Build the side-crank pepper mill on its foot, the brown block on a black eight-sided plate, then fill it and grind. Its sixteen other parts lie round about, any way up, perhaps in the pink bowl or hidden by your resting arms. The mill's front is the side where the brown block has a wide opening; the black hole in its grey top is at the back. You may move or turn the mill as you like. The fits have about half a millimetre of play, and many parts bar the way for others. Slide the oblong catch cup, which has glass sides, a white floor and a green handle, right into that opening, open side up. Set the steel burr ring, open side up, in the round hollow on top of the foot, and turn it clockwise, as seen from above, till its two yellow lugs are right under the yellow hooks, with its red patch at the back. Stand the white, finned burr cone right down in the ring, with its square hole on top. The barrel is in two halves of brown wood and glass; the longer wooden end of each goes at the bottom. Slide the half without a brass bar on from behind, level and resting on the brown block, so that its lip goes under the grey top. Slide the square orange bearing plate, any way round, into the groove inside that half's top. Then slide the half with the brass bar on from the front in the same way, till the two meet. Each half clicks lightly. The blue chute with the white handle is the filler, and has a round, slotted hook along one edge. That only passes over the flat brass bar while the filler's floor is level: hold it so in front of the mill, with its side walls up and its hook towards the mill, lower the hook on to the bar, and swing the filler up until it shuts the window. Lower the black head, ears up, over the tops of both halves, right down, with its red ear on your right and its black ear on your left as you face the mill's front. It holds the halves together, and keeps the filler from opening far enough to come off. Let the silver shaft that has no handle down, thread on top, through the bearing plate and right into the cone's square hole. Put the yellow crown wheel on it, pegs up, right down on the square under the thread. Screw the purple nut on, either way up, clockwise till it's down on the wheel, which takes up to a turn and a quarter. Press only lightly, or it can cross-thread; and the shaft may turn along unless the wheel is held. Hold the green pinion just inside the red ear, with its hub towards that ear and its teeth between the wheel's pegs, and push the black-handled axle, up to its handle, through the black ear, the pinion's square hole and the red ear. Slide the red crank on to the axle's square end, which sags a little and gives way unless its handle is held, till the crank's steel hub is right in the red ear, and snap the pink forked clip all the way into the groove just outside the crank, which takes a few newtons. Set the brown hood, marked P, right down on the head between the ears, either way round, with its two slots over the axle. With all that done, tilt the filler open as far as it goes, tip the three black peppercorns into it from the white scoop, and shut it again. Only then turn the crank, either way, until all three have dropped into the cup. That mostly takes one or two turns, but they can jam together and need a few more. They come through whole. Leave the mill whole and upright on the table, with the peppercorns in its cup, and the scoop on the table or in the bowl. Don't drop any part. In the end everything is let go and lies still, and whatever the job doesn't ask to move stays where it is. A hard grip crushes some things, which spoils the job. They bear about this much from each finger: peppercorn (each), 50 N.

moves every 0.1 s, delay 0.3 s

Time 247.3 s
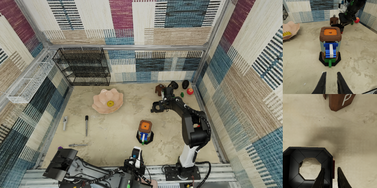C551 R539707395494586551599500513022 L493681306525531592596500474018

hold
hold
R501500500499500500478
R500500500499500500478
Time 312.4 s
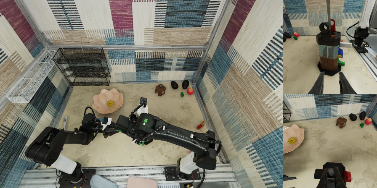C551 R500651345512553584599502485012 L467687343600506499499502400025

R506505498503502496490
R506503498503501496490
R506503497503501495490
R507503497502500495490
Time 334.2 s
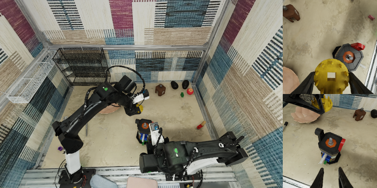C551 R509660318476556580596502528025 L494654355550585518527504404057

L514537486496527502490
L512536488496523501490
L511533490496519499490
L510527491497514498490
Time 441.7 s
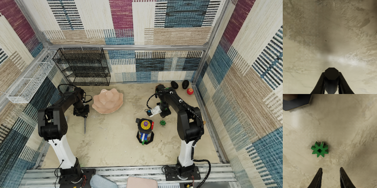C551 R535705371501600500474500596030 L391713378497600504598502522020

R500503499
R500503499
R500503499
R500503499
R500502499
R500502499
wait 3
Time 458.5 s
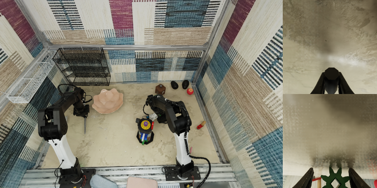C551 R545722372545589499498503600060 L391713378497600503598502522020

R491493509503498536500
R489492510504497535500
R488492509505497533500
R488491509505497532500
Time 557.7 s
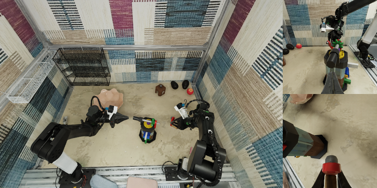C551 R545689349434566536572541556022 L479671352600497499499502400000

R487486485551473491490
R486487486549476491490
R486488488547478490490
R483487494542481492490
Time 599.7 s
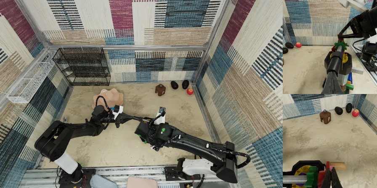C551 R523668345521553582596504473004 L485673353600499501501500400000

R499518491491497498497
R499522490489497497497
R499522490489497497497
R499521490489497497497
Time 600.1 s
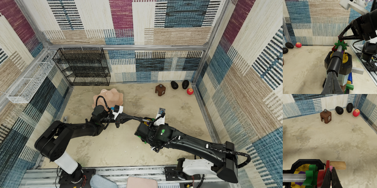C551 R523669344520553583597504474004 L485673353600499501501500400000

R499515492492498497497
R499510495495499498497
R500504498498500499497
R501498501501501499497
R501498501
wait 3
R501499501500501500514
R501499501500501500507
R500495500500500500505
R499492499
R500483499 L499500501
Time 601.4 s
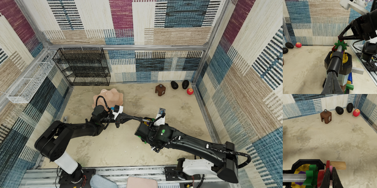C551 R523669344520552583596504474009 L485673353600499501501500400000

R502476499 L497500501
R506472499 L492500502
R511472498501501495500 L487500503
R513481498500501494500 L478500503
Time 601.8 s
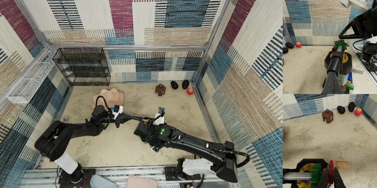C551 R519666345516554583597509475011 L485673353600499501501500400000

R513490498500501493500 L471500504
R514496498500501493500 L473499502
R513497499501501493500 L478498501
R512496499501501493500 L487498499
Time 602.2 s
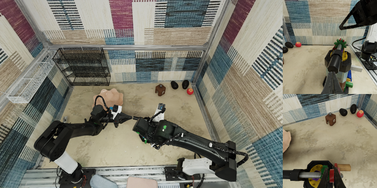C551 R519660345515554583596511476011 L482673354600499500500500400000

R512496499501501494500 L492498498
R511496500502501494500 L495498498
R508495501502501496500 L495498499
R507495502503501497500 L495499500
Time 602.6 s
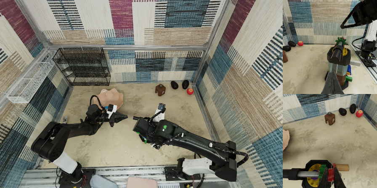C551 R520660344516555582597509476011 L477673355600499500500500400000

R505495502502501499500 L495499501
R503496501 L496499501
R501498501 L497499502
hold
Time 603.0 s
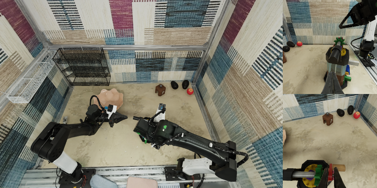C551 R522660344518554582597505475011 L476673354600499499499500400000

hold
hold
hold
R501499506500499501521 L496514489500500503500
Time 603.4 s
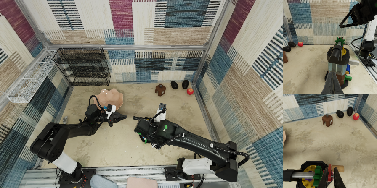C551 R522659344519553583597505475011 L476672354600498500500501400000

R503499511500498500521 L492528479500500505500
R502500525499494500518 L490534475500500506500
R497504535496489499507 L491533478501501506500
R482516548491483499500 L495521488502501504500
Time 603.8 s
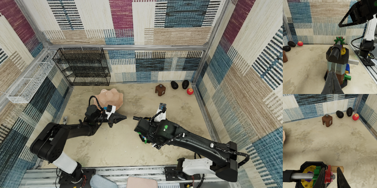C551 R523658345519553583597504475026 L475674352600499500500500400000

R464523557487477499500 L498511495503501503500
R453532565485473501500 L500504499503500502500
R449534569485470503500 L500502499
R455528573489469507500 L500502500
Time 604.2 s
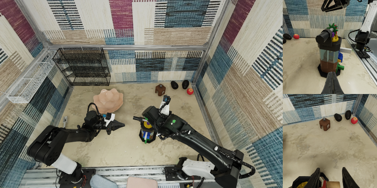C551 R528658356519555581597502476038 L472683346600504500500499400000

R461523574493469509500 L500503500
R471521575498468510500 L500503501
R477521575501468510500 L500502501
R487520574505467510500
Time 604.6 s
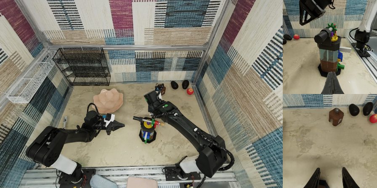C551 R522671377507569572600496493038 L472683345600505499499501400000

R493518574508467510500
R503516570512467509500
R510515567515467509500
R517514560518468508500
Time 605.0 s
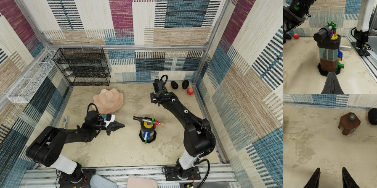C551 R525683402487573567599502516038 L472684345600506499499501400000

R523513556520469507500
R523510546521471506500
R521508538521472505500
R507505529519476504500
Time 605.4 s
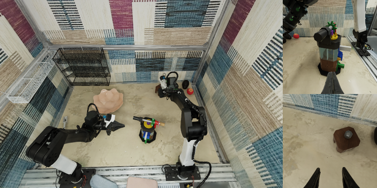C551 R536692420472568568594505534038 L472684345600506500499501400000

R494504525516480504500
R482501518512484504500
R474500514508487504500
R477499508506490505500
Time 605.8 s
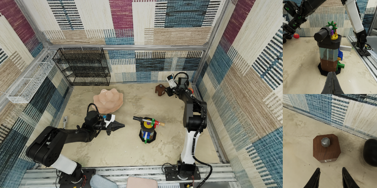C551 R549698431460558571588501548038 L472684345600506500500501400000

R479498505505491505500
R482500502503492505500
R484502501502493504500
R485503501502493504500
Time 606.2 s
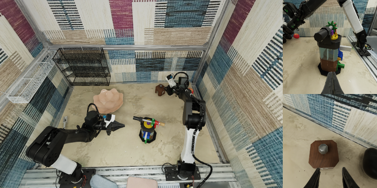C551 R547698435456553572584497554038 L472684345600506500500501400000

R485503501502493504500
R486503500502493504500
R490501500501495503500
R494497500501497502500
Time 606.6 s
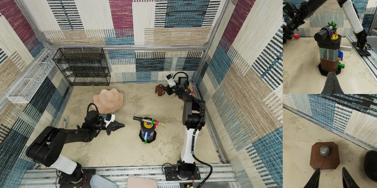C551 R546698436454553572584498555038 L472683346600506500500501400000

R498497500
R500498500
hold
hold
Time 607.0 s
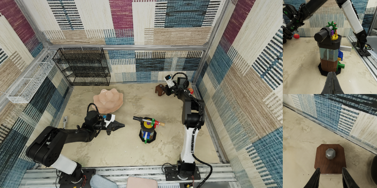C551 R543698436449550570581500559038 L472683346600506500500501400000

hold
R499502502
R497504505
R492507511500500500500
R489511515
R488514517
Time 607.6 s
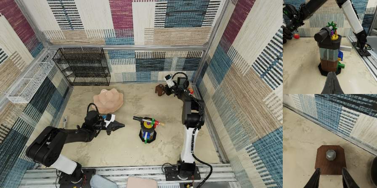C551 R543698436449550570580499559038 L472683346600506500500501400000

R489514517
R494511513
R498508510499503500500
R502505506499503500500
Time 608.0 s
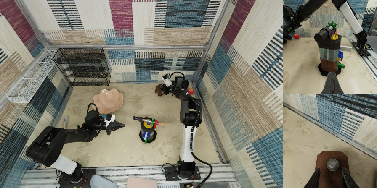C551 R538701441446549569578499562038 L472683346600506500500501400000

R504503505499503500500
R504503504499503500500
R504503503499503500500
R504504502499503500500
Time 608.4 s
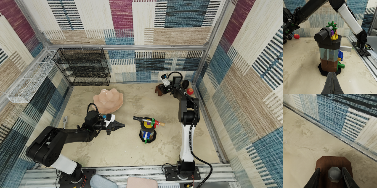C551 R536702443446549569578499562038 L472683346600506500500501400000

R504505502498503500500
R504505502498503500500
R503504501
R502502500
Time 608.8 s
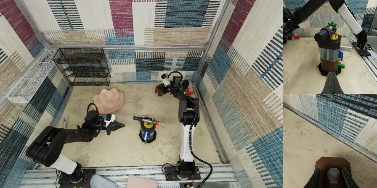C551 R536702443446549569578498562038 L472683346600506500500501400000

hold
hold
hold
hold
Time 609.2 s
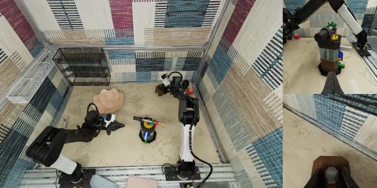C551 R537703443448550569580499560038 L472683346600506500500501400000

R500499499500500500472
R500499499500500500472
R500497499500500500485
R500494499500500500491
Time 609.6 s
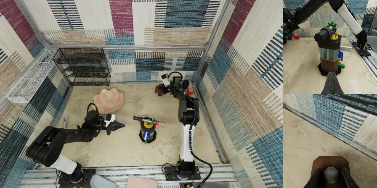C551 R537703443448550570580499560031 L472683346600506500500501400000

R500485499500500500491
R500475499500500500491
R500470499
R500466499
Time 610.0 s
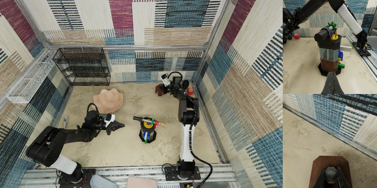C551 R537703443448550570580499560020 L472683346600506500500501400000

R500468500503500501490
R499469500504500501490
R500470500505500500490
R500469501506499500490
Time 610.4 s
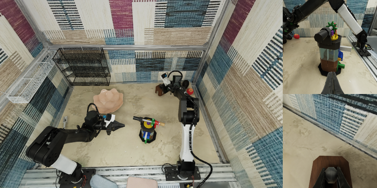C551 R537702443448553568580502560020 L472683346600506500500501400000

R500469501506499500490
R499468502507499500490
R499469502507499500490
R499475502506499500490
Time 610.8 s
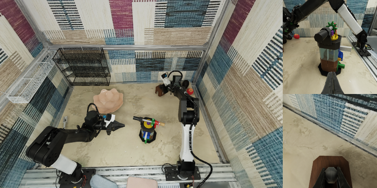C551 R537702442449554567580503559020 L472683346600506500500501400000

R500487502504499500490
hold
R499506500
R499507500
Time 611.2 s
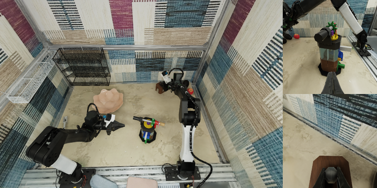C551 R537694443449550570580500559020 L472683346600506500500501400000

R499507500
R500507500
R499507500
R500508499
R500508499
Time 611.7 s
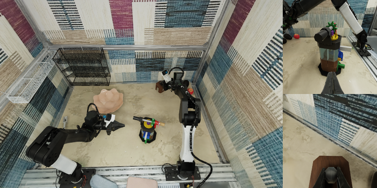C551 R537692443448549570580499560020 L472683346600506500500501400000

R500509499
R500509499
R500508499
R500508499
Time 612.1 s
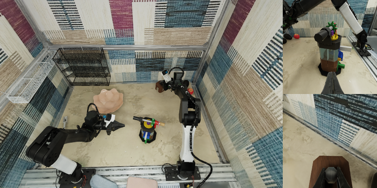C551 R537692444448548570580499560020 L472683346600506500500501400000

R500507499
R500507499
R501505500
R500503500
hold
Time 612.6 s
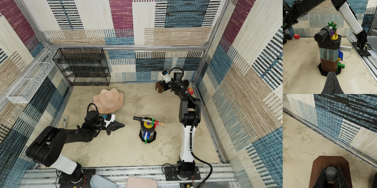C551 R537693443448549570580499560020 L472683346600506500500501400000

hold
hold
R499493493500503500490
R497488485500505500490
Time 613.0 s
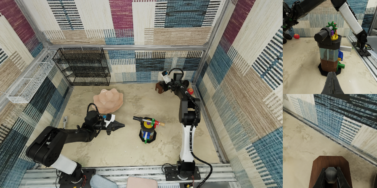C551 R537694443448549570580500560020 L472683346600506500500501400000

R492474467501510500490
R487448456505515500490
R483423450510519500490
R483411452514522500490
R488416452513524500490
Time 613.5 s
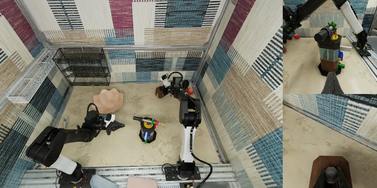C551 R536701434451556567582504557020 L472683346600506500500501400000

R494430449510526501490
R497441447507527501490
R499447444505528502490
R500449441503529502490
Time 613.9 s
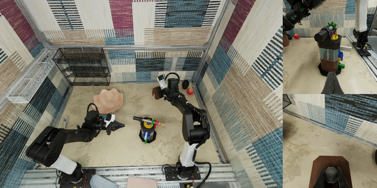C551 R526677414464549579590497543020 L472683346600506500500501400000

R502451439502530502490
R505454437501531501490
R508458436500532501490
R512457439501532500490
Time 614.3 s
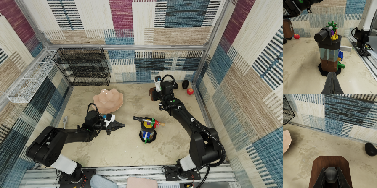C551 R520663399477545586596495528020 L472683346600506500500501400000

R515452441503532500490
R519452442504532500490
R522454443504532499490
R522468449502529499490
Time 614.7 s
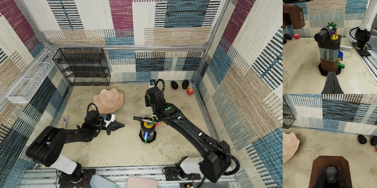C551 R512651379493545589599495511020 L472683346600506500500501400000

R521484455500526498490
R520503459498521497490
R517511462498517498490
R516510467499514499490
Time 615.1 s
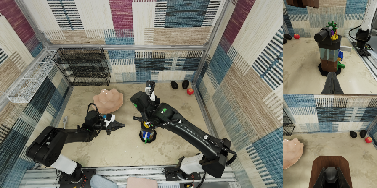C551 R507638363507544589600500492020 L472683346600506500500501400000

R514506472500512501490
R514504481502510501490
R515504487504508500490
R515503493505506499490
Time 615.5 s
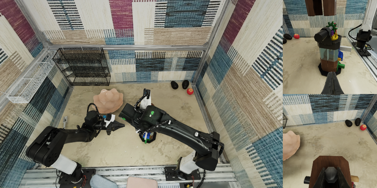C551 R505644352515552584598499483020 L472683346600506500500501400000

R515503496505504497490
R515497498505503497490
R514491498506503497490
R513487499506503498490
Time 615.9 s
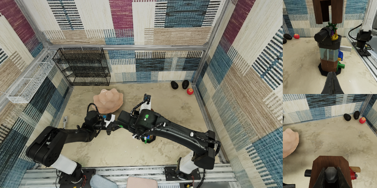C551 R505649348518554582597502477020 L472683346600506500500501400000

R513487499506502498490
R513487499506502498490
R513487499506502497490
R513488499505502497490
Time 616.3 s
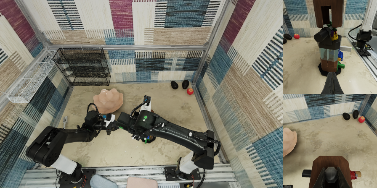C551 R505651348519554582597501476020 L472683346600506500500501400000

R511490500505502497490
R508492501504501498490
R504495501
R501498501
